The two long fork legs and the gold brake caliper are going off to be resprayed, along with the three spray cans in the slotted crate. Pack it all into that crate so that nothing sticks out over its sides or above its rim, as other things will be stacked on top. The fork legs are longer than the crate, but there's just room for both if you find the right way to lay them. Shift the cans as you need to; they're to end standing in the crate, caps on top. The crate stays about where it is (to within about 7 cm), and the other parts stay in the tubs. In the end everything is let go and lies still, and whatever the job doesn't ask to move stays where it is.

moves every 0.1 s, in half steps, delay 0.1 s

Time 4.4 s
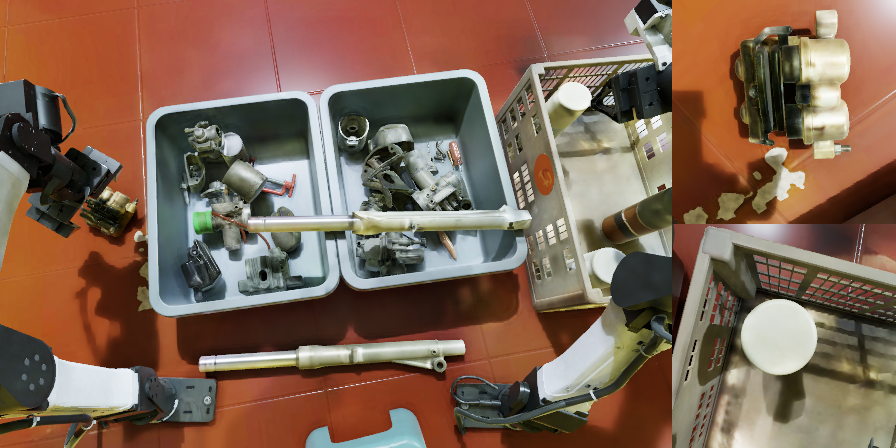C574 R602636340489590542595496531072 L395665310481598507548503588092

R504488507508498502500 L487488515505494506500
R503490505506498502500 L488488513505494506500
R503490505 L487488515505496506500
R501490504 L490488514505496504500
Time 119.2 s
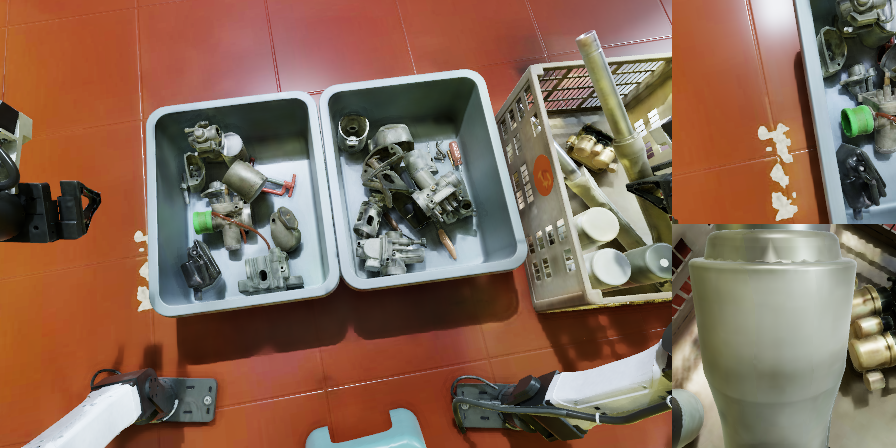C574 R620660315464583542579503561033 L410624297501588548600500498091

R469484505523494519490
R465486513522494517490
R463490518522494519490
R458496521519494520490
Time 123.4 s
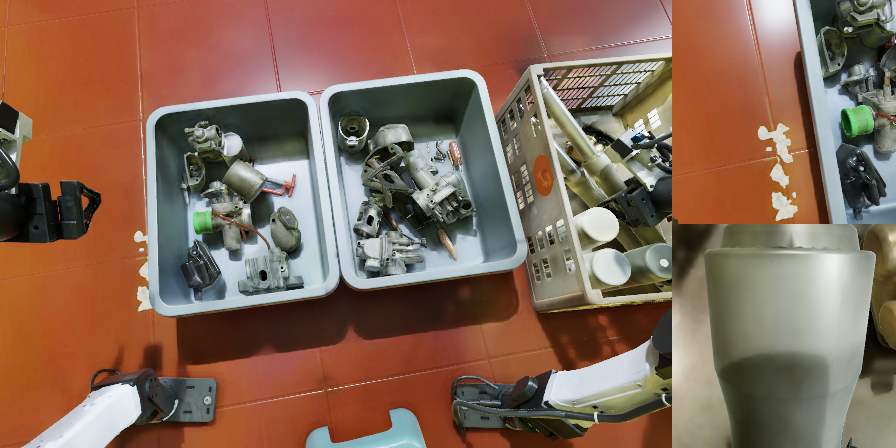C574 R620676314479593529579499561055 L410624297501588548600500498091

R524430484506500500500
R524418484507502498500
R510408495
R499406502503500505500
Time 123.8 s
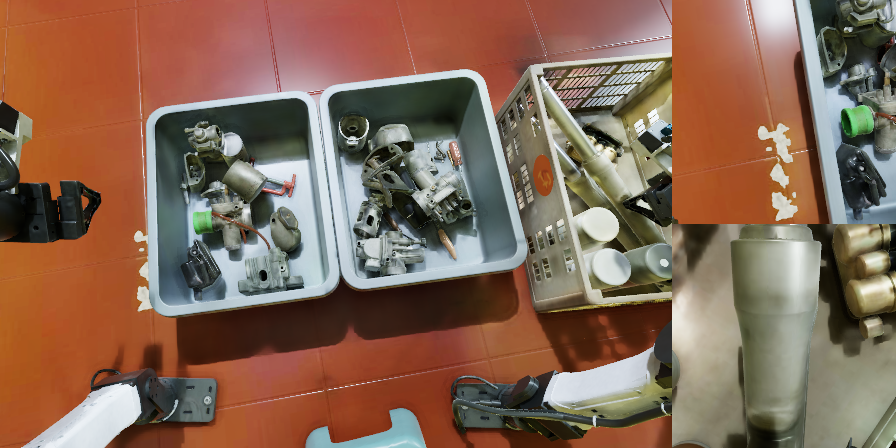C574 R624662312484594531579494560055 L410624297501588548600500498091

R492404512504498507500
R489408517506498508500
R490418518513498506500
R492432521520498504500
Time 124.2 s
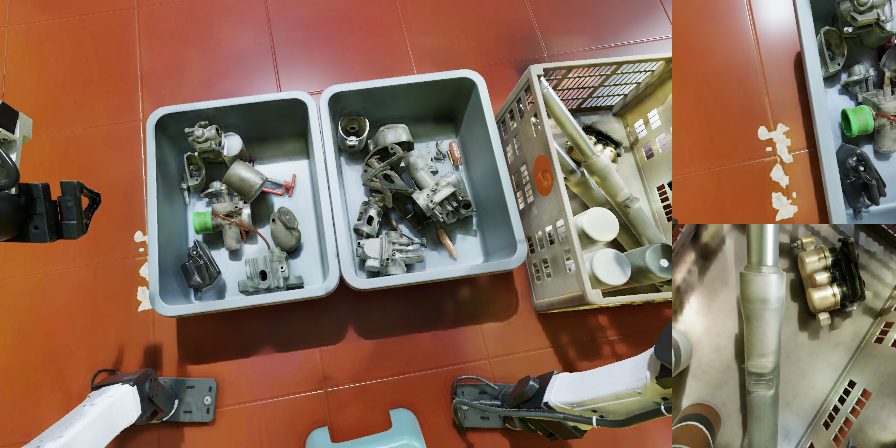C574 R624638311490592537579485559055 L410624297501588548600500498091

R489476517509498511500
R484504512504496516500
R485522510499496518500
R485526510498496520500
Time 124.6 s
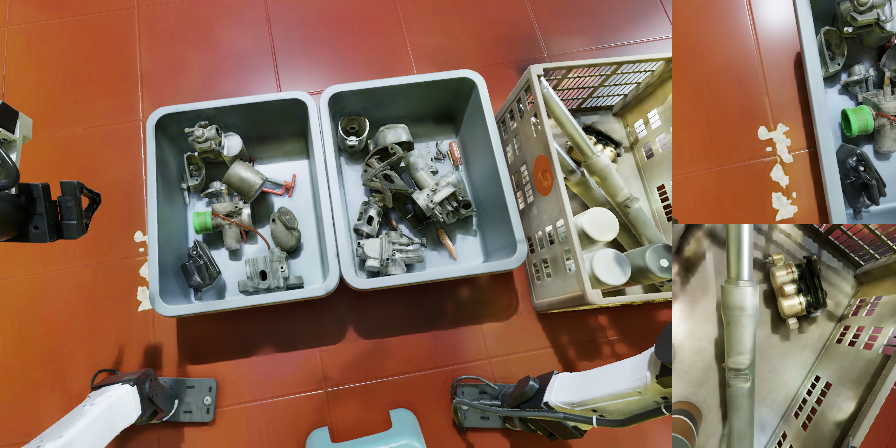C574 R625629312495590543578476558055 L410624297501588548600500498091

R485526510498496520500
R485526510498496520500
R485526510498496520500
R485526510498496520500
R486526511497498518500
R490526512497498516500
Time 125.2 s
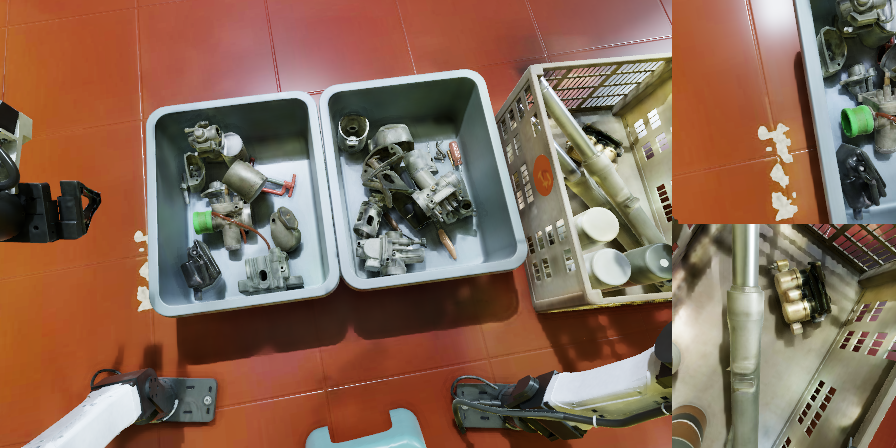C574 R623629313491590544578479559055 L410624297501588548600500498091

R496522507497498512500
R494518505497500510500
R497516503496500507500
R497516503496500505500
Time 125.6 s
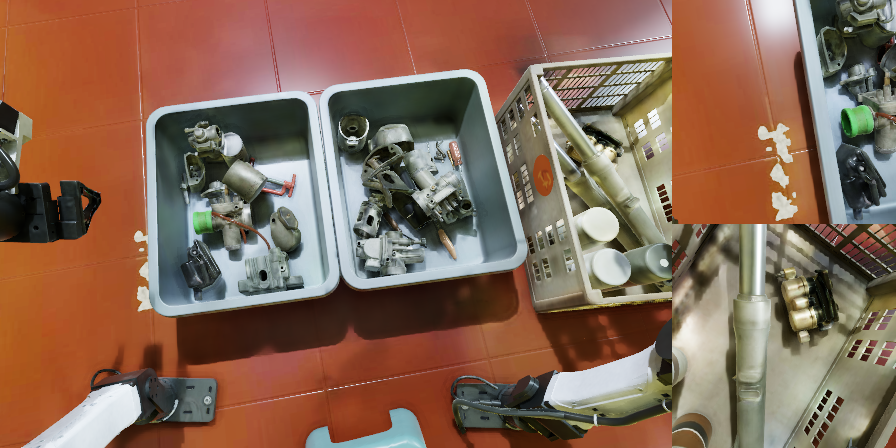C574 R623630313489589544578481559055 L410624297501588548600500498091

R499516504496500505500
R499516502496500505500
R501516502496500505500
R501516502496500505500
R499516504496500505500
R499516504496500505500
R501516502496500505500
R501516502496500505500
R501516502496500505500
R499516504496500505500
R499516504496500505500
R499514502496500505500
R499514502496500505500
R499512502
R499512502
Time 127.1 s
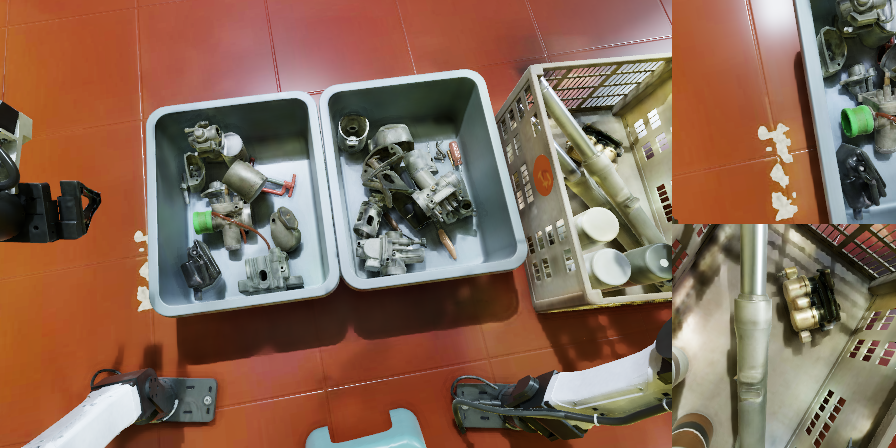C574 R623631313488590543578482559055 L410624297501588548600500498091

R499510502
R499508504
R499508504
R499508502
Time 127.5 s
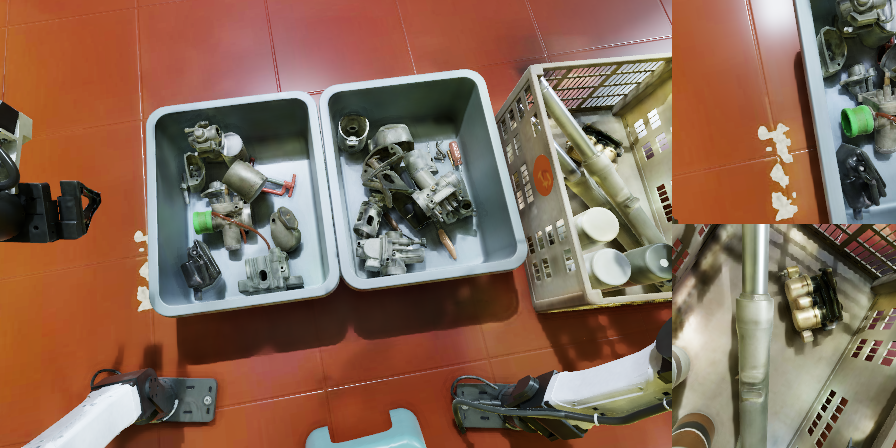C574 R623631313488590542578482559055 L410624297501588548600500498091

R501508502
R499508502
R499508504
R499508504
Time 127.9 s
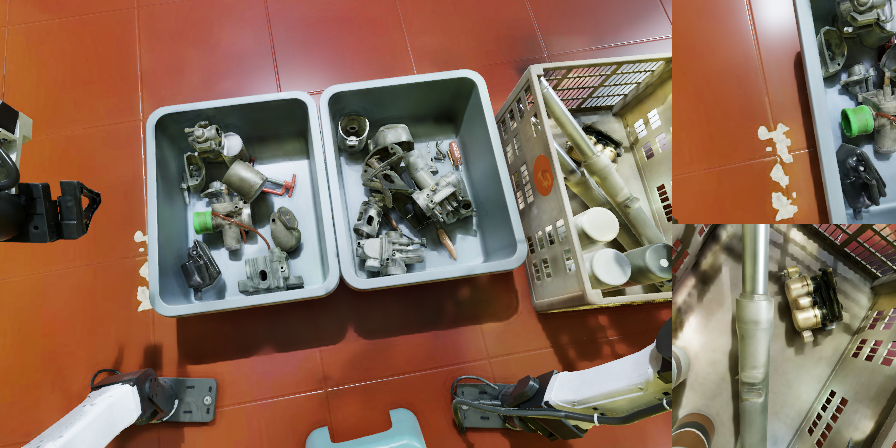C574 R623631313488590542578482559055 L410624297501588548600500498091

R499508502
R501508502
R499508502
R499508504
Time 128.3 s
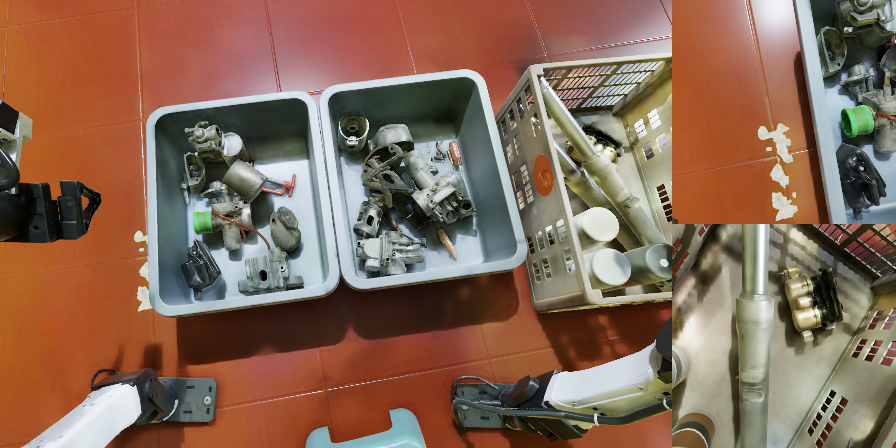C574 R623631313488590542578482559055 L410624297501588548600500498091

R499508504
done
